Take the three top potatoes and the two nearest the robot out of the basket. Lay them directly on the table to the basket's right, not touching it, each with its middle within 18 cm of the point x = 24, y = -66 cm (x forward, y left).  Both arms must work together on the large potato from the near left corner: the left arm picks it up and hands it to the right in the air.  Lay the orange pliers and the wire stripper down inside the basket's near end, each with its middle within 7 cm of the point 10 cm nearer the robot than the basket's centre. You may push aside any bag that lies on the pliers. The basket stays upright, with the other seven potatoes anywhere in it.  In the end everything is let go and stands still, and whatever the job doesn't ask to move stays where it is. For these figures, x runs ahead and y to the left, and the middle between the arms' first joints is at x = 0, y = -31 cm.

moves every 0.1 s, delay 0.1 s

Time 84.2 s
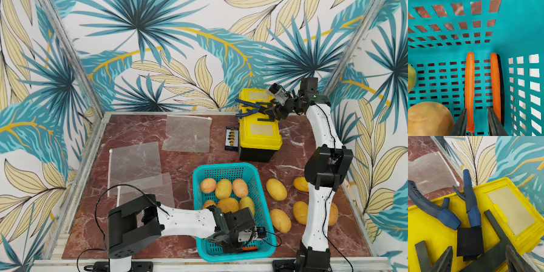C551 R576673434440559555554479582067 L539719306540592502503501400023

R491499493496495503510 L495505499
R487505491495495504500 L495505499
R487508493495495504500 L495505499
R489511495496496504500 L495505499
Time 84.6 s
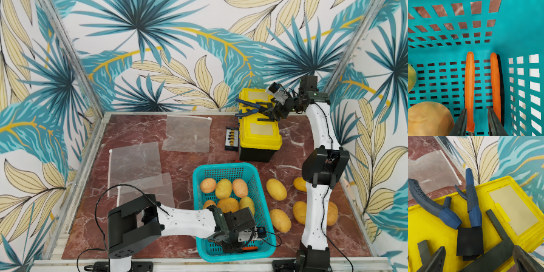C551 R575673433439561551553482583077 L539719306540592502503501400023

R491511497497496503500 L495505499
R494503500501497503500 L495505499
R496504500501498502500 L495505499
R496505500 L495505499
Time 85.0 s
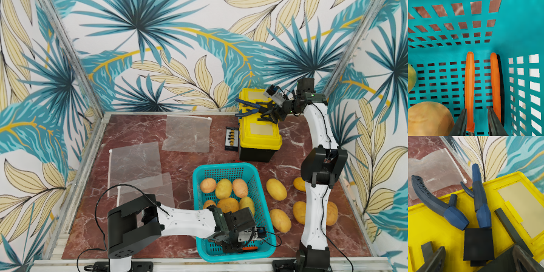C551 R573676432437561549551485585077 L539719306540592502503501400023

R497508500 L495505499
R498509499 L495505499
R498511499 L495505499
R498513499 L495505499
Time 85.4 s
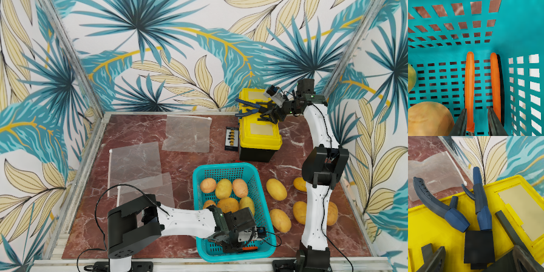C551 R573676432436559549551484585077 L539719306540592502503501400023

R498514499 L495505499
R499516499 L495505499
R499516499497499500500 L495505499
R499516498497500500500 L495505499
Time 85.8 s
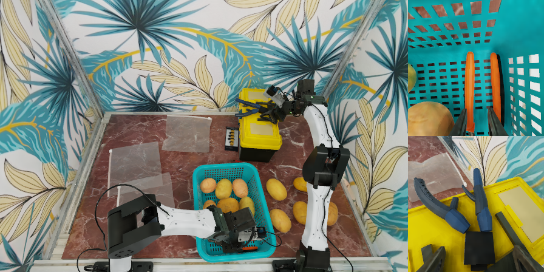C551 R573676432435558550550483585077 L539719306540592502503501400023

R500516498496500499500 L495505499
R500516498496500499500 L495505499
R500515499496500499500 L495505499
R500515499496500499500 L495505499
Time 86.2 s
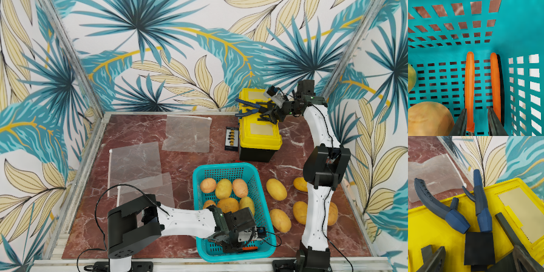C551 R572676432435557550550483585077 L539719306540592502503501400023

R500515499496500499500 L495505499
R500516498495500499500 L495505499
R499515499494500501483 L495505499
R498514500493501504483 L495505499
R499512502494502506490 L495505499
R500510505495503506500 L495505499
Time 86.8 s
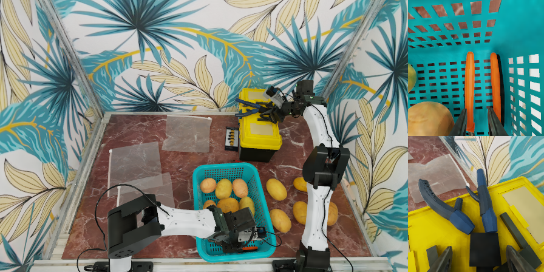C551 R572676431434558548551487585061 L539719306540592502503501400023

R501510505496502505489 L495505499
R501510505497501504490 L495505499
R501509505498500503494 L495505499
R502509505 L495505500
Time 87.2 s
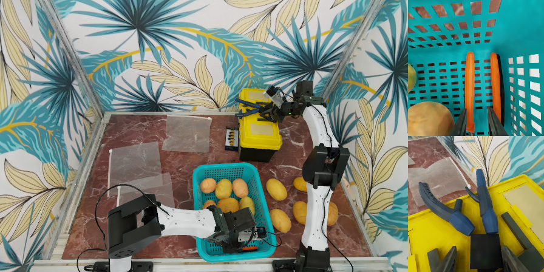C551 R571677431433557547552491585050 L539719306540592502503501400023

R503509505 L495505499
R503509505 L495505499
R503509504499501501460 L495505499
R503508503499501500460 L495505499
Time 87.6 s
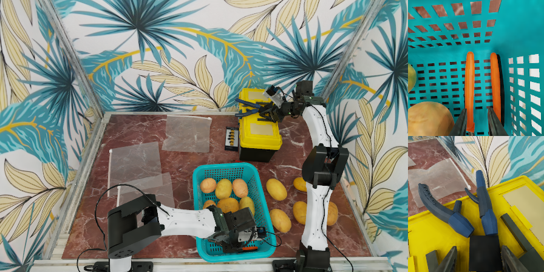C551 R571677432432556547552492585048 L539719306540592502503501400023

R504508503499501500460 L495505499
R504508503499501500460 L495505499
R504508503499501500460 L495505499
R503508502 L495505499
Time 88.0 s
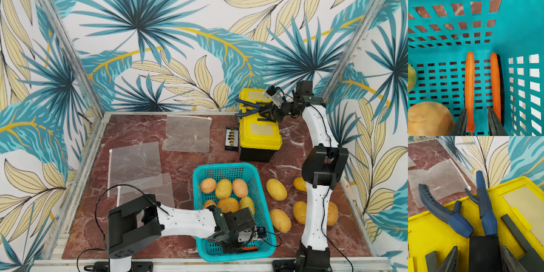C551 R571677432431556547552492585048 L539719306540592502503501400023

R503508502 L495505499
R503508502 L495505499
R503508502 L495505499
R503508502 L495505499
R503508502 L495505499
R503508502 L495505499
R504508502 L495505499
R504505502 L495502500
R504502501 L495499500
R503497499 L496489501
R503492498 L496480501
R503481491 L496459503
R504469484499499500490 L499439505
R504462463499496500490 L502416508501500497500
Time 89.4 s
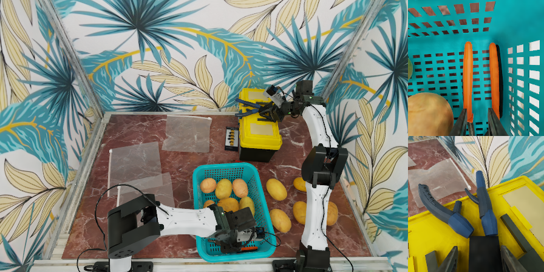C551 R571677431432557546552493585048 L535717305531595500503499400023

R502456444500492500490 L502400509502499493500
R501458426501488500490 L483408512502495493500
R501457412501486501490 L463425513501492495500
R499458404501484503490 L438450515500486496500
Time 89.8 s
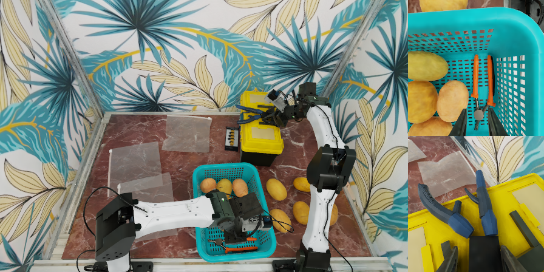C551 R572676416432563538546495589048 L534693308536593503506500400023

R496459406504482504490 L425465516500482496500
R494462413507481504490 L417475515501480495500
R492463417509481505490 L420475516502479494500
R482463419510477505490 L424475517503479492500
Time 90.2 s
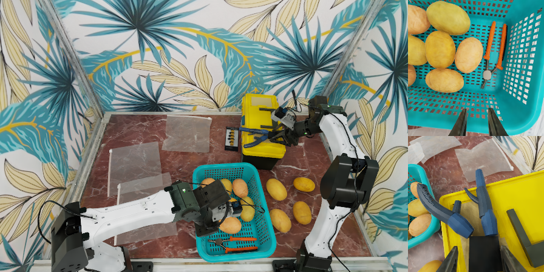C551 R574675388429567523532501595048 L508687312535593509526500404023

R472464419509474504490 L425477517503480492500
R458468426509468503490 L424480516503480493500
R447473430509465502490 L424481513503482494500
R439478432508462501490 L435483508503488495500
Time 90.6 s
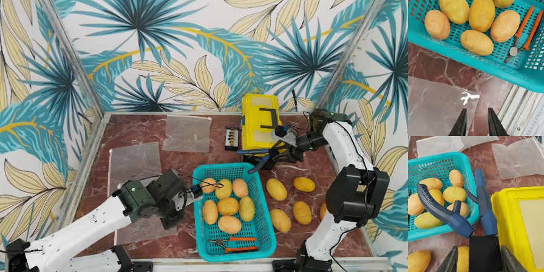C551 R566674366428570501503501600048 L481683320535591522553500415023

R440481433507463501490 L446485503502492495500
R443482435507465500490 L467488498502499496500
R446482436507466501490 L481490496502503496500
R448487437507467501490 L496490494503507496500
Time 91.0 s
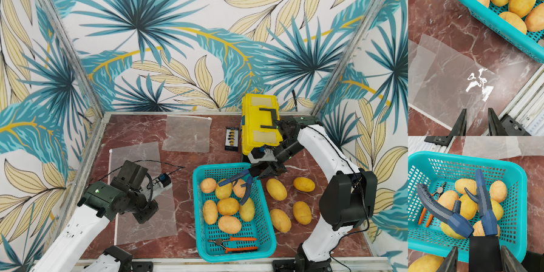C551 R546678347439575474461501592048 L465682322532591526565499424023

R451492439507469501490 L502489495504507495500
R463502451506477503490 L504489496505506495500
R473510465506485505490 L504488498505504495500
R485507482505494507490 L504488498505503496500
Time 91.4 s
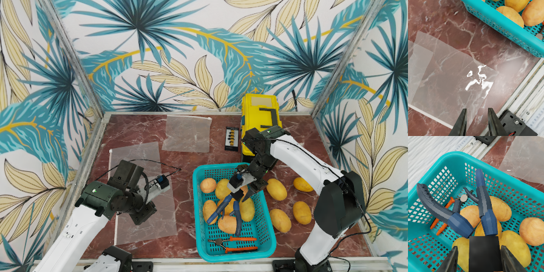C551 R534684331454578457435504576048 L465682321533591524563498422023

R490500493506499509490 L504488499505503496500
R490487499506501511490 L503489500505502496500
R490479498505501511490 L503491501504502497500
R490474497504501511490 L502494502503501498500
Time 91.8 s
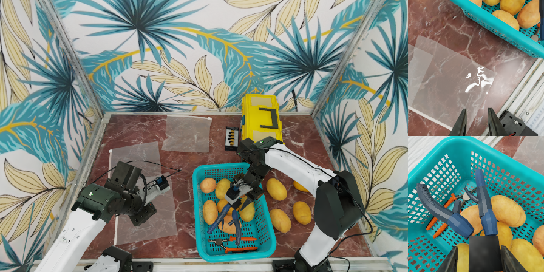C551 R534692329457580458432503574048 L465680321536589526561498421023

R490473496503501510490 L501495502
R491473494502501510490 L501496503
R492473494501501509490 L500496503
R492475494501501509490 L500497503
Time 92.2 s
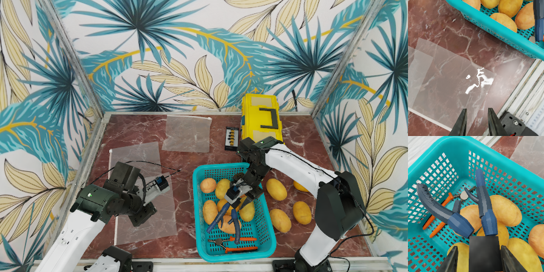C551 R533691329456580460432500574047 L466680321537589526560498420023

R492480495499501508490 L500498502
R493486496497501506490
R494491498497501504490
R496495499498500503490
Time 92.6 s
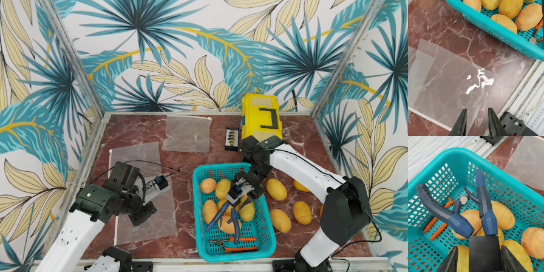C551 R532686328451578460433495574047 L466679321537589527560499420023

R498498500
hold
hold
R500502501
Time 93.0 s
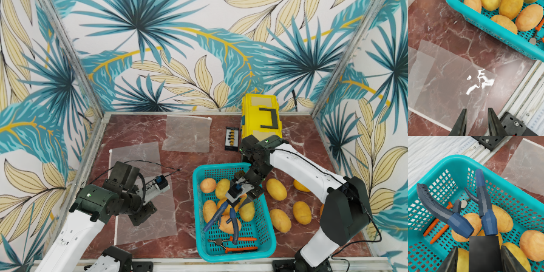C551 R531685328450577460433495574047 L466679321537589527560499420023

R500502501
R500502501
R500502501
R500502501
R500502501
hold
R500502501
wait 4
R501507500
R501513499
R502528497
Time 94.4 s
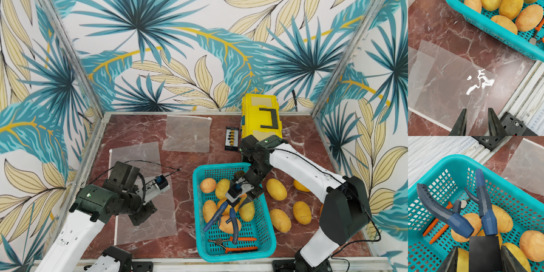C551 R531686328450577460433495574047 L466679321538589527560499420023

R504540495
R504543495
R503540498
R501532500
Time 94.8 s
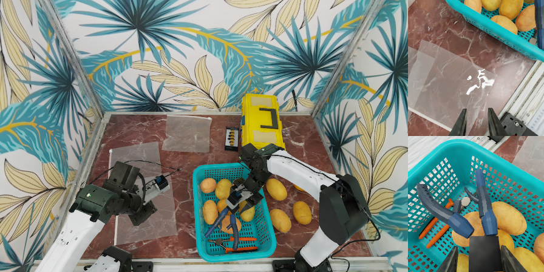C551 R533696326451576458433497574047 L466679321538589527560499420023

R501526501
R501520501
R502517500
R503516499
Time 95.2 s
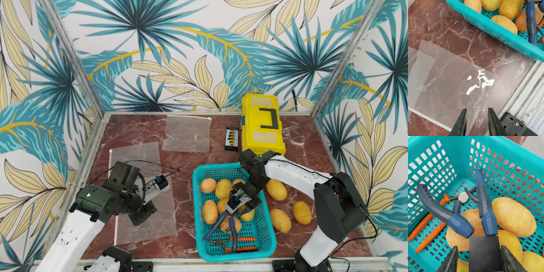C551 R532703326450577460433495574047 L466679321538589527560499420023

R504515498
R504514497
R504513497
R504510497
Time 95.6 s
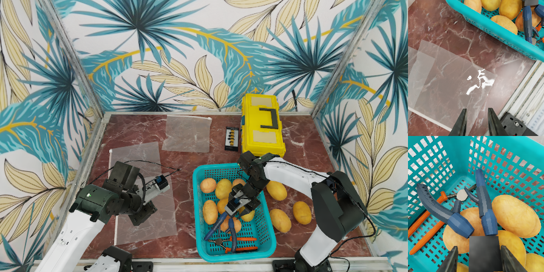C551 R532706326450577460432494573047 L466679321538589527560499420023

R504508497
R504506497499501499519
R504506497499501499519
R504506497499501498517
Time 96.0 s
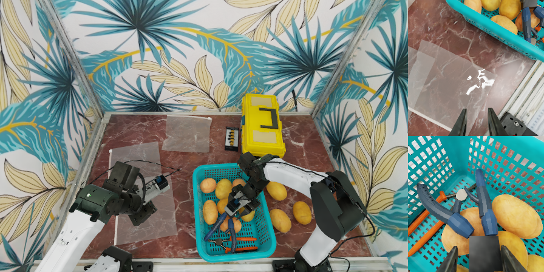C551 R532707325449575459433494574065 L466679321538589527560499420023

R504505499
R503504501
R503503502
R503503501
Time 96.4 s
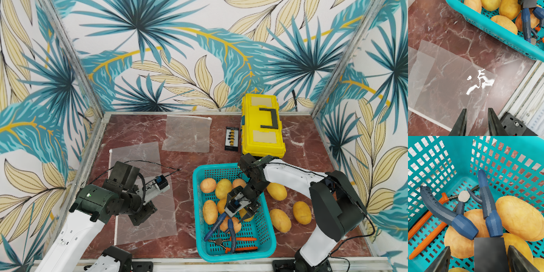C551 R532707324449575459433495574065 L466679321538589527560499420023

R503502501
R502502501
R502501501
hold
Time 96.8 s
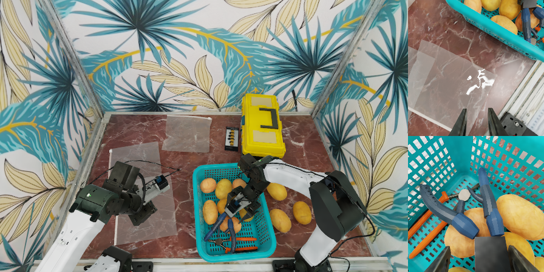C551 R533708325450576459433495574065 L466679321538589527560499420023

hold
hold
hold
hold
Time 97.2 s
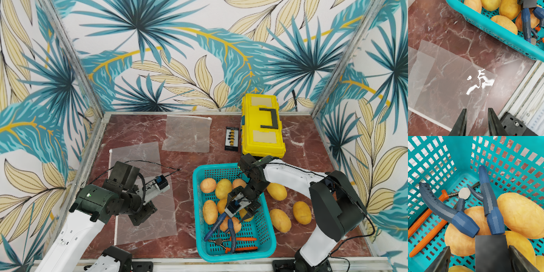C551 R533708325450577459433496574065 L466679321537589527560499420023

R499496500
R499493501
R498485502
R497476503
R498458507501505501500
R500445509501510501500
R509439511499522501500
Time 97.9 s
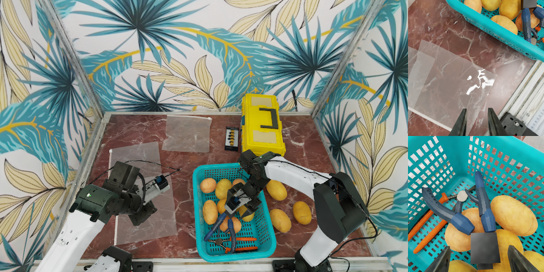C551 R532699327449577462435494576065 L466679321537589527560499420023

R517440515497532501500
R528455519493544502473
R532468524492551504473
R535482526492555507485
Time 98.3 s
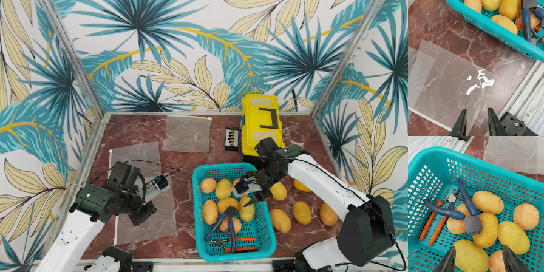C551 R539684332439577482463492592046 L466679321537589527560499420023

R534490529493556509500
R533491534496556510500
R534489540500556510500
R536489543502557510500
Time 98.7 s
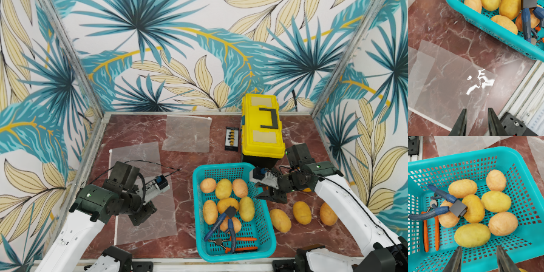C551 R554682339434573519527499596038 L466679321537589527560499420023

R539489545504558509500
R539493548507559510500
R540497551510560510500
R538504554515560510500
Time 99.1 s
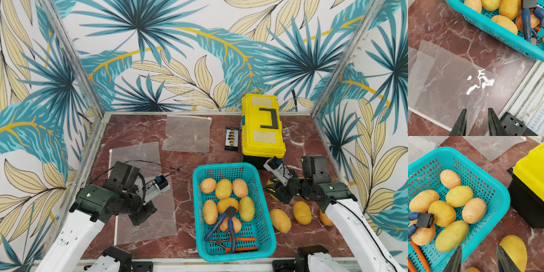C551 R565684347451570553574501567038 L466679321537589527560499420023

R536507557520559509500
R530506557525555507500
R529501558529553506500
R525490559530545505500
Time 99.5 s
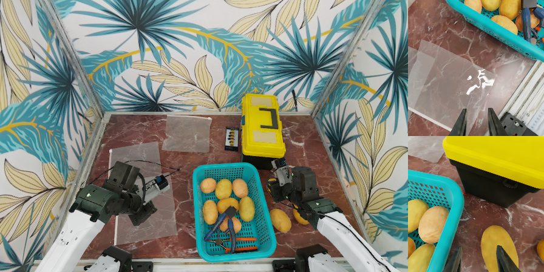C551 R572697357483564575597498524038 L466679321537589527560499420023

R522481557529537504500
R516471550526526504500
R509464543523517505500
R503464535519510505500
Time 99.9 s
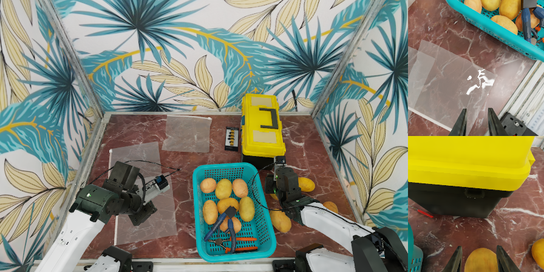C551 R577702367505557582600495497038 L466679321537589527560499420023

R500467532516506504500
R499470530514504503500
R498473528512503502500
R499475527511503502500
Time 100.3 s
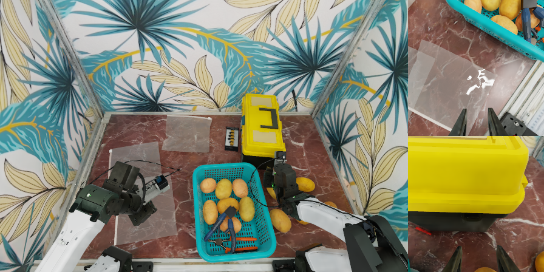C551 R577700373507552585600497493038 L466679321537589527560499420023

R500475527511503502500
R500476527510503502500
R500477527510502502500
R499477527510502502500
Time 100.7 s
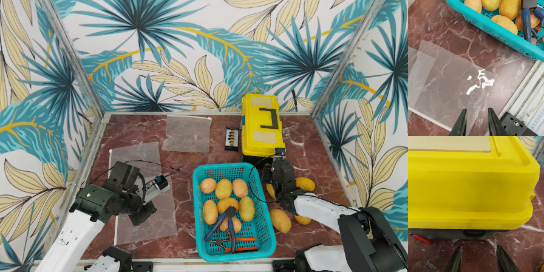C551 R576700377508551586600497492038 L466679321537589527560499420023

R499478526510501502500
R497478526509501502500
R497478526509500502500
R497478525509500501500
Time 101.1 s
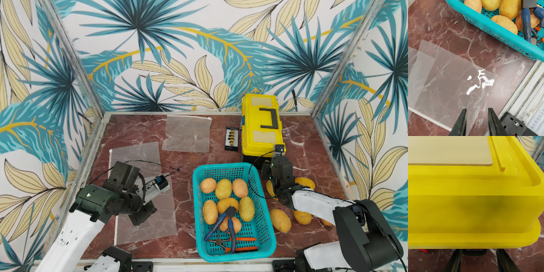C551 R577700380509551586600497491038 L466679321537589527560499420023

R497477525510500502500
R497475523510500502500
R497474521511500502500
R497473520511500502500
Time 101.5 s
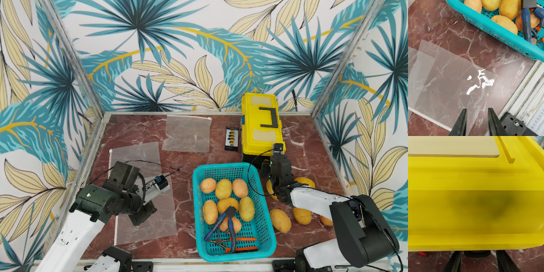C551 R577701381510552585599497490038 L466679321537589527560499420023

R497473520511500502500
R497473520511500502500
R497473520511500502500
R497473519511500502500
R497474516511500502500
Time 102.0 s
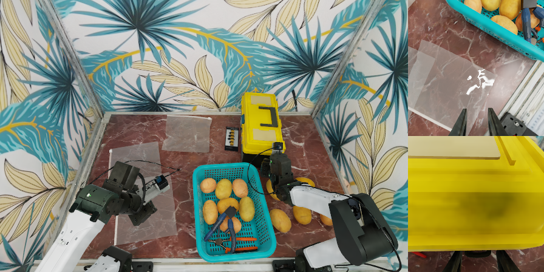C551 R577701383510552585600497491038 L466679321537589527560499420023

R497475514511500502500
R497475514511500502500
R498476513511500502500
R498478512510500502500
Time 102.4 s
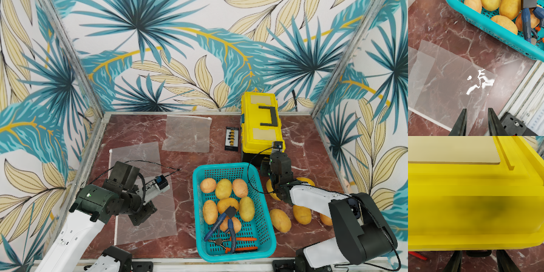C551 R576699384509550586600497491038 L466679321537589527560499420023

R498482509508501502500
R499487506506501502500
R500492503504501502500
R501497501
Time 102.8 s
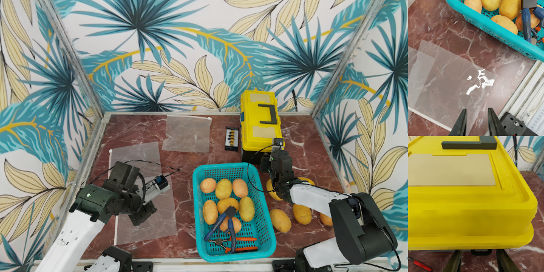C551 R576695386508545589600498491038 L466679321537589527560499420023

hold
hold
R501501499
R501502498
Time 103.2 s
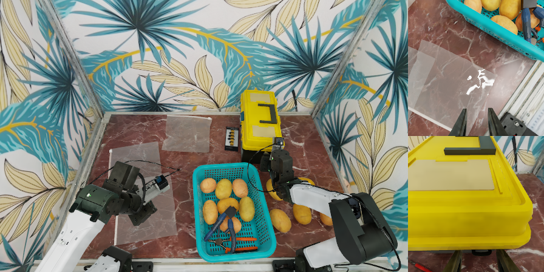C551 R575694387508543590600499491038 L466679321537589527560499420023

R501502498
R501502499 L504501506500502500500
R501503500 L508502511501503499500
R500502502 L519503527504508496500
R498502504 L529504541506513493500
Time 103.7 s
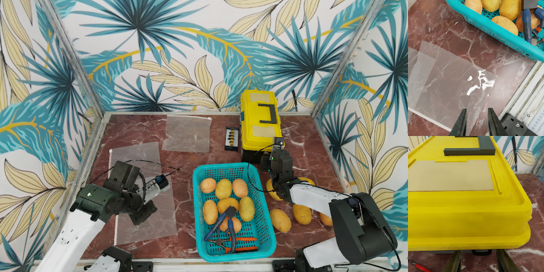C551 R575694387508543590600500491038 L467679323538588528559500420023

R497502506 L542506557508520489500
R496502507 L550504566511524486500
R497503505 L555500573514526482500
R497503503 L556498575515527481500
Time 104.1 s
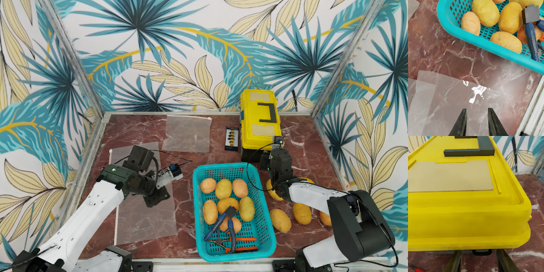C551 R575694388508543590600500491038 L477685338546586520546496411023

R497503502 L557494574515528479500
R497503501 L557496573513528479500
R497503498498500499500 L555498569511528478500
R498503495497499499500 L554500566509528478500
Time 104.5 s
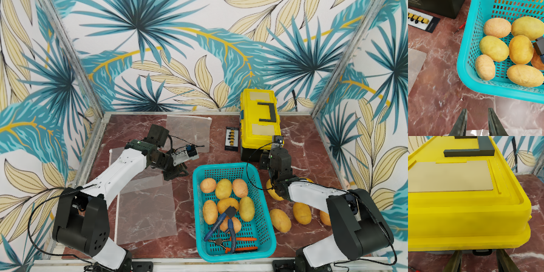C551 R575694389509543590600501490038 L495688366566574513520499402023

R499503488495499499500 L550500558507527479500
R500502480493498499500 L546501551504526481500
R502497466488496500500 L545509537501524483500
R504494454484495500500 L546517528498523485500
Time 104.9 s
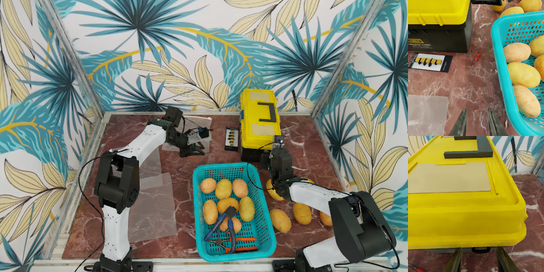C551 R575689387508541591599502490038 L510689389579561503497508400023

R506500446478493498500 L550536508495518488500
R508508443472492497500 L555550493493515491500
R510515448469492496500 L553554479492510494500
R510518451468492495500 L550549481495506495500
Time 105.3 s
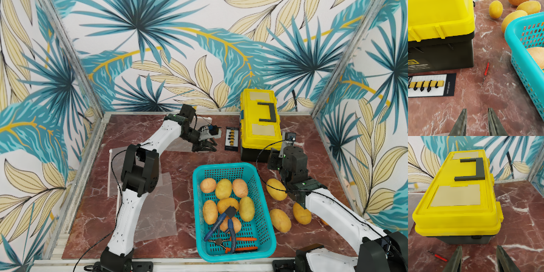C551 R578675377503544590600505493038 L524702393582556489483506402023

R506526457471492495500 L536535488497503495500
R503532462473492495500 L523528494497500496500
R501536468477493495500 L511522498496500497500
R499534474480494496500 L504519497495500498500
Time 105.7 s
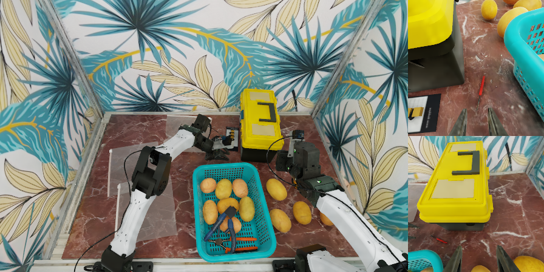C551 R580672372502554584600504495038 L534708390584554488480509402023

R498529478484495496500 L501517496495500499500
R498525480486496497500 L500516494494500499500
R499523482487496497500 L500516494494500500500
R499522483488496497500 L499516493494500500500
